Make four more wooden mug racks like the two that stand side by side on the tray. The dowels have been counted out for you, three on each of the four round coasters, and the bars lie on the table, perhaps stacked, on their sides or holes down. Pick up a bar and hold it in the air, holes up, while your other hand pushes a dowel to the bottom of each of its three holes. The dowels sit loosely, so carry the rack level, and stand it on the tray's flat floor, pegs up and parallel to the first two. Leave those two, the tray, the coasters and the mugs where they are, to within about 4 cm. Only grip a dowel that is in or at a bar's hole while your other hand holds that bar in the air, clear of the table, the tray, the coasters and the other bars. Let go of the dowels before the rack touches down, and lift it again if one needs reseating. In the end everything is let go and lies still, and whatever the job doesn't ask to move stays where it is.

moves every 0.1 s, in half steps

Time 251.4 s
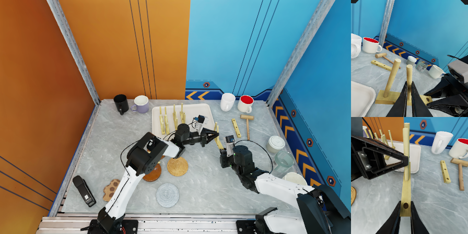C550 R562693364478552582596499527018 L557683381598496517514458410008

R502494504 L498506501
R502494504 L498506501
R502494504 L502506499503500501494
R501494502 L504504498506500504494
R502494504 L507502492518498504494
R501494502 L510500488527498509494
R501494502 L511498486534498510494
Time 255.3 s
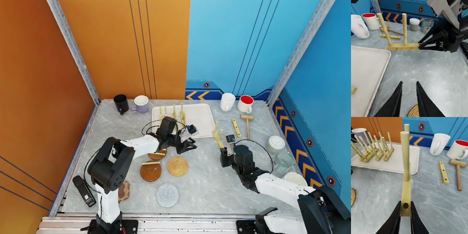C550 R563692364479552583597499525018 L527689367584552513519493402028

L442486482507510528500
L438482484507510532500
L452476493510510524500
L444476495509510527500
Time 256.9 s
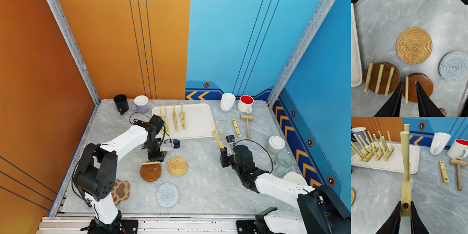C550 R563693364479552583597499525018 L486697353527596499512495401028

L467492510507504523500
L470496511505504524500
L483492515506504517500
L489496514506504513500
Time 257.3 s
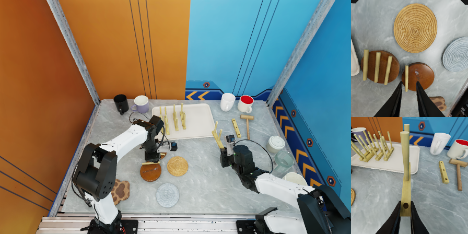C550 R563693364479552583597499525018 L480698352513599499512497401028

L494502514504504512500
L497504513503504510500
L499506512503504510500
L501506511503504510500
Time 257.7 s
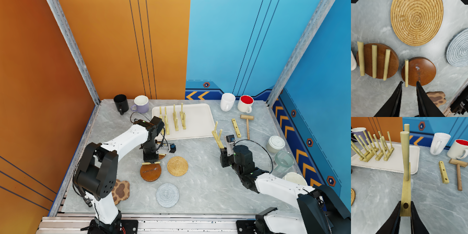C550 R563693364479552583597499525018 L476699352504600498512498401028

L502506513503502510500
L504506512502502508500
L509504513
L514500515
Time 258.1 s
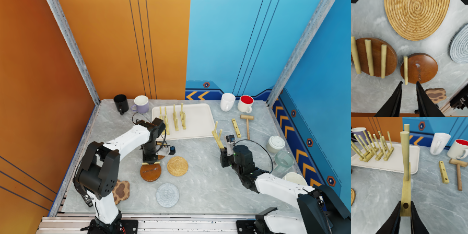C550 R563693364479552583597499525018 L474700351497600498511498401028

L517498516504500494500
L519498515504500494500
L519498515503500492500
L519498515503500492500
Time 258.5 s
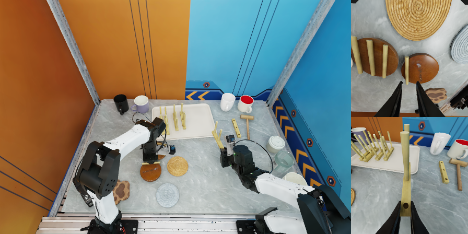C550 R563693364479552583597499525018 L474700352497600498510499401028

L517498512501500493500
L514498506502500495500
L509500504
L505500502
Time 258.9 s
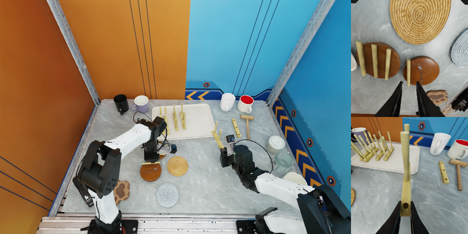C550 R563692364479552583597499525018 L476700353499600499510499401028

hold
hold
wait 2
L500516500
L500530500
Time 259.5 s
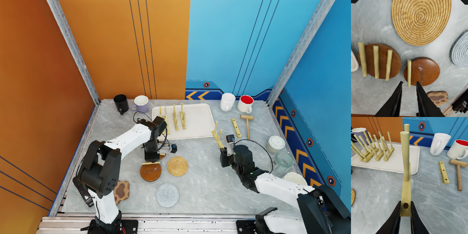C550 R563692364479552583597499525018 L477700354500600500510500401028

L500540500
L497540495
L497536495
L498530496
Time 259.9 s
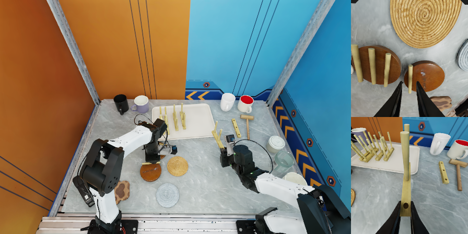C550 R563692364479552583597499525018 L477705354500600500511500401028

L497530495
L496530493
L496530493
L496528493
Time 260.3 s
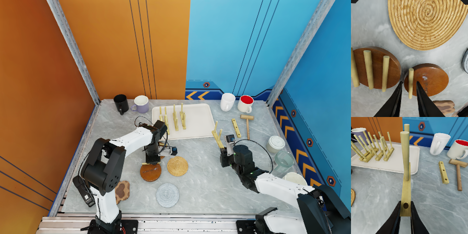C550 R563692364479552583597499525018 L477708354500600500511500401028

L496524493
L496518491
L496514491
L495512489
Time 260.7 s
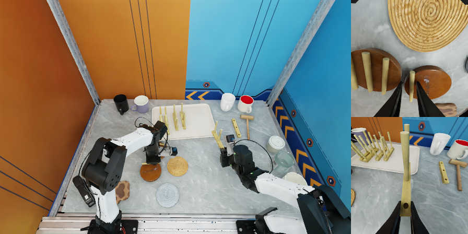C550 R563692364479552583597499525018 L477709355501600501511501401028

L495512489
L494512487
L495510489
L497506495
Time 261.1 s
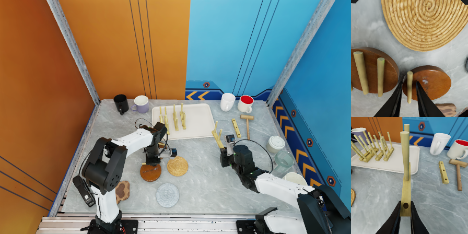C550 R563692364479552583597499525018 L477710353500600499511499401028

hold
hold
hold
L500500500500502500472
L500500500500502500472
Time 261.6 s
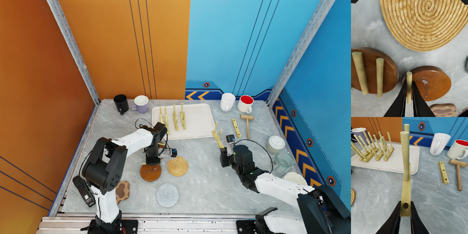C550 R563692364479552583597499525018 L477710353500600499510499401010

L500500500500502500489
L499500498498502501494
L499500498498502501494
L499500498498500501494
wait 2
L513472503496498484494
L527442504496496469494
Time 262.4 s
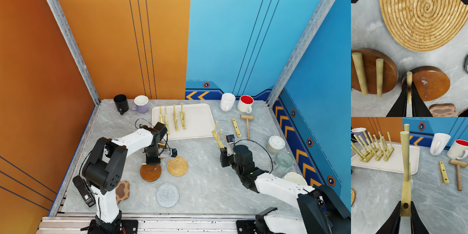C550 R563692364479552583597499525018 L477710353502600498510498401008

L550424511493494454494
L566412521495490446494
L581414524497490441494
L589420521496490439494
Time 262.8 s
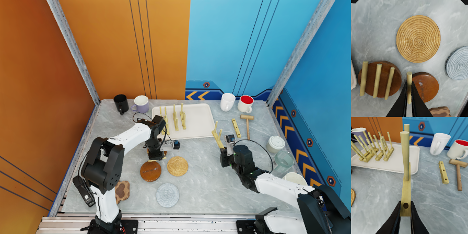C550 R563692364479552583597499525018 L487702355524597494512491401008

L568436515496492453494
L570438519496490453494
L578438526497488450494
L564446526499488458494
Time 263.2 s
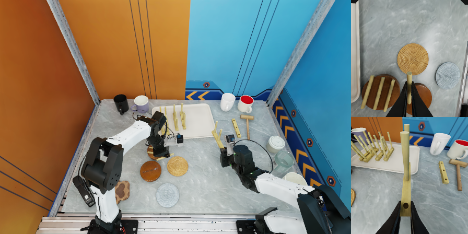C550 R563692364479552583597499525018 L496695356543590491512484402008

L573446530499490453494
L581442533497490450494
L571448529499492458494
L577440533501490453494
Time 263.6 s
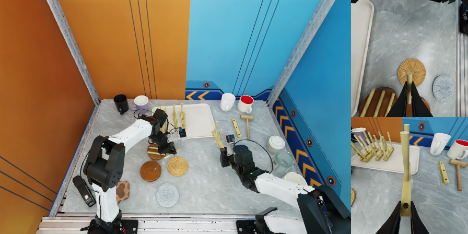C550 R563692364479552583597499525018 L504691359558581490514478403008

L583434532501490448494
L572440529502492454494
L578438530500492451494
L583436532498492447494
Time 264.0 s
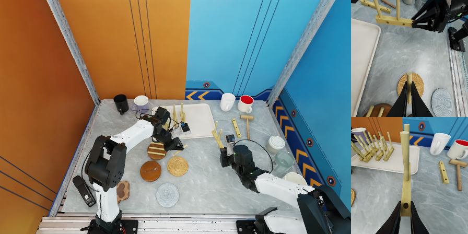C550 R563692364479552583597499525018 L514686362572569492514474405008

L572442527500494455494
L575440525499494453494
L580438525499494449494
L564446521500494455494
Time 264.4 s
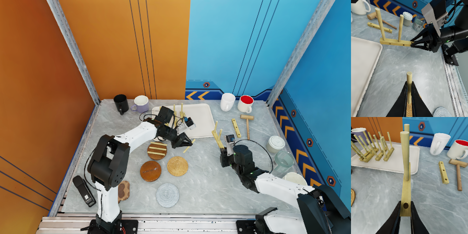C550 R563692364479552583597499525018 L524681365584554493513468406008

L571440525500494451494
L577430529500494446494
L564434526502496454494
L568436524503496452494
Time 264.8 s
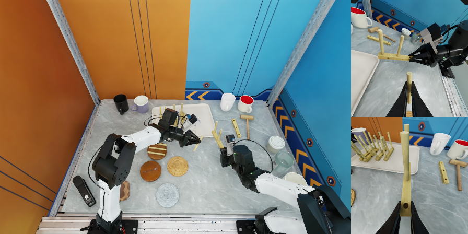C550 R563692364479552583597499525018 L534678367592538495510462408008

L568434524504494446494
L572442522503492438494
L572448518503490434494
L564448515505490435494
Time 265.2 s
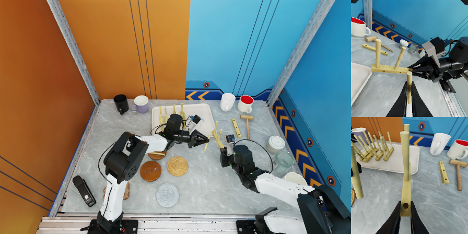C550 R563692364479552583597499525018 L545680369598518497506454411008

L552438514510490439494
L531428513515490450494
L521424512517490458493
L517426512518490464494
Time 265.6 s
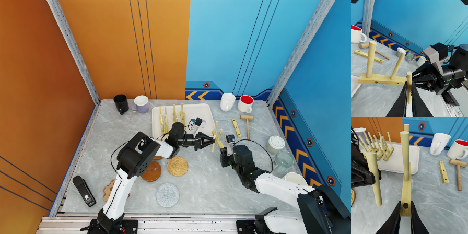C550 R563692364479552583597499525018 L551680369600501499500452412008

L517436512516492470494
L516446510514494475493
L514450511514494479494
L514450511513494482494
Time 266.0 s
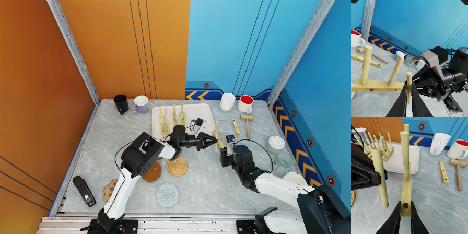C550 R563692364479552583597499525018 L554679369600496500498452412008

L516452510514494484494
L515456508513494485494
L509458509513494487494
L503460510513494487494
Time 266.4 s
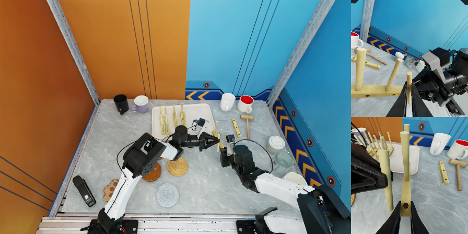C550 R563692364479552583597499525018 L556679369600494500498453412008

L499458512513494487493
L499458512513494487494
L499456512513494487494
L499456512513494487493
L498460510513496489494
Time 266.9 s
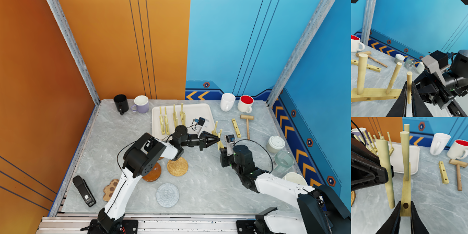C550 R563692364479552583597499525018 L556677370600492502498455410008

L498472505507498492494
L497482504504498496494
L498488501
L498494501
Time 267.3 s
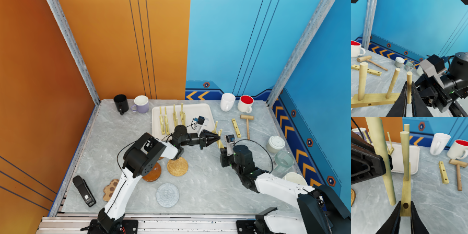C550 R563692364479552583597499525018 L556674370599489502498458409008

L500496500
L499496498
L499496498
L499496498
L499496498
L499496498
L499496498
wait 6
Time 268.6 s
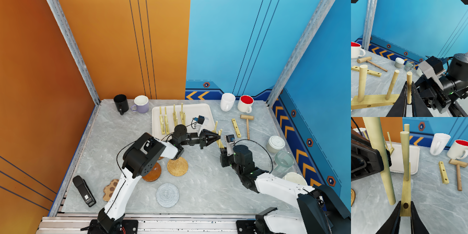C550 R563692364479552583597499525018 L556673370599488502497459409008

L500506500
L500506500
L500506500
L498504501
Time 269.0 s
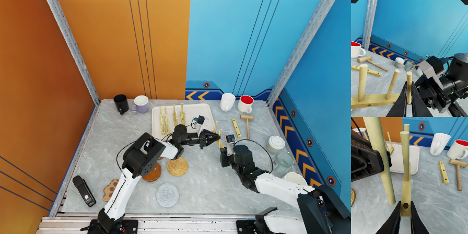C550 R563692364479552583597499525018 L556674370599489503498458409008

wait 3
L510500502
L519496506501502502494
L527498504
L534498501
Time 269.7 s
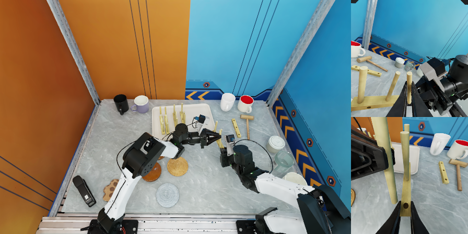C550 R563692364479552583597499525018 L557673371599489502498458409008

L531508491
L522518487
L514524493
L509528500
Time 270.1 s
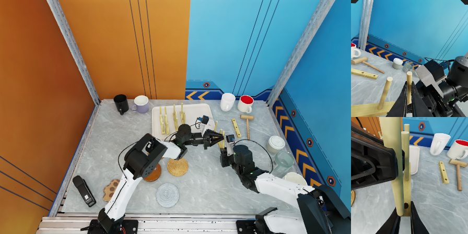C550 R563692364479552583597499525018 L560672369599489501497458409008

L505534502
L505540502
L505548502
L504556500
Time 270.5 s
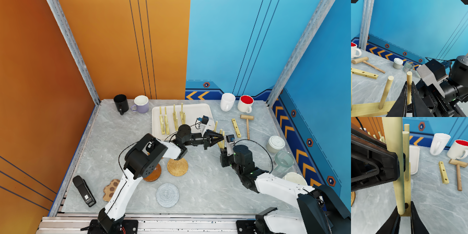C550 R563692364479552583597499525018 L560672369599489502497458409008

L504552500
L505550497
L504546498
L504542498
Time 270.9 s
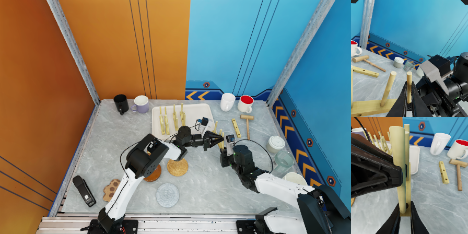C550 R563692364479552583597499526018 L560675369599489502497458409008

L504540498
L504536500
L504534500
L504532503
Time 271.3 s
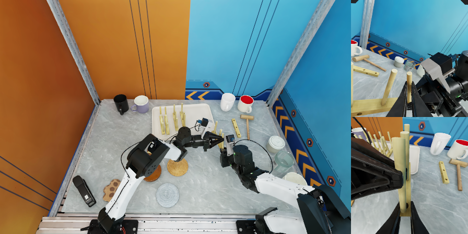C550 R563693364479552583597499526018 L560677369599489502497458409008

L503526505
R501496502 L502524508
R501494502 L500522509
R501494502 L498520510
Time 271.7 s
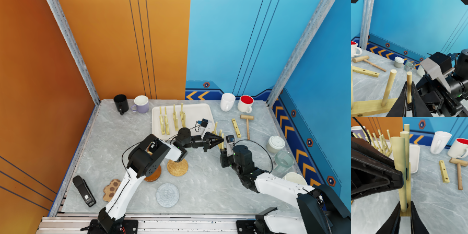C550 R563693364479553582597499526018 L561677369599488502497460409008

R501494502 L498522510
R501494502 L498520510
R501494502 L497522513496500504494
R501494502 L496522511496500504494
R498494501 L496520511496500504494
R498494501 L496522511496500504494
R498496501 L498522510496502504494
R501496502 L496522511496500504494
R501496502 L496520511496500504494
R500496500 L496520506496500504494
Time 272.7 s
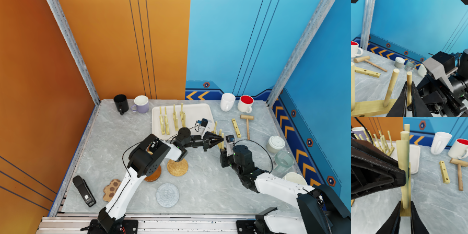C550 R562693364478552583597499526018 L561678370599487502497460409008

L497516504496500504494
L499514503
L499514503
L499514503
L499514503
L499514503
L499514503
L501512502500500504494
L504508498505500506494
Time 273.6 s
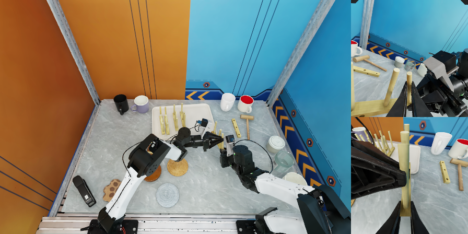C550 R562693364478552582596499526018 L561678370599488501496460409008

L507506492517498507494
L509502487527498509494
R500494504 L510498484535496512494
R498490505 L507494483536496513494
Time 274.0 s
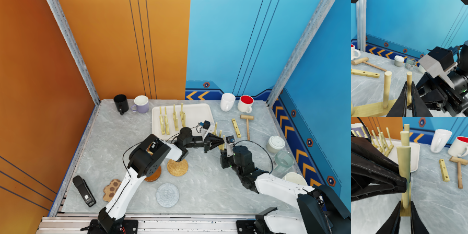C550 R563694363480554582597498525018 L562679367600491498496470405008

R496488506 L503494487528494511494
R495488507 L503492487529494508494
R494490505 L504490485531494509494
R494490505 L504492489524494508494
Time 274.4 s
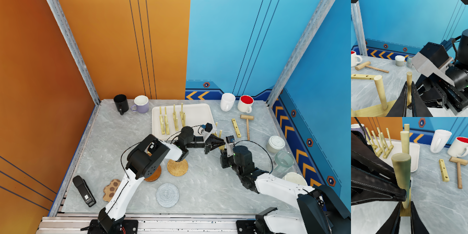C550 R563694363480554582597498525018 L562679366600495497496482402008

R496490506 L504490491521494507494
R498492505 L504490491521494507494
R496494504 L503492492516494505494
R495494503 L502492495509494504494
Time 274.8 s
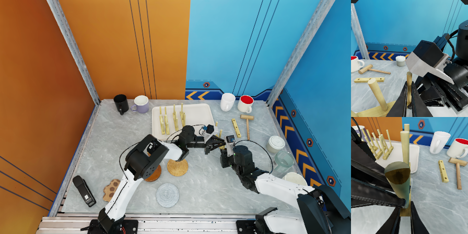C550 R563693364480552583597498525018 L563678364600497497496493400008

R495496503 L501494497504494504494
R494496501 L501494497502494504494
R496496502 L501494497499494503494
R496498502 L501494497499494503494
